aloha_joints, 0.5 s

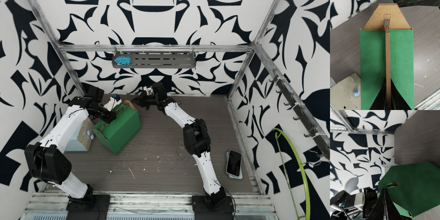R joints 30 135 118 -6 -46 73, 488 119 236, 19 95 -26, -5 -26 -96, 0. L joints -9 95 90 -61 11 23, 382 216 213, 36 -25 -90, -55 -83 1, 6. Camera -114 -63 914, 62 0 -78, 1 -100 1
[-0.157, 1.653, 1.565, -1.057, 0.198, 0.403, 0.06, 0.525, 2.351, 2.064, -0.101, -0.809, 1.277, 0.00]

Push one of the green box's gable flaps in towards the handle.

[-0.157, 1.648, 1.562, -1.045, 0.198, 0.399, 0.00, 0.555, 2.314, 1.974, -0.047, -0.804, 1.294, 0.00]
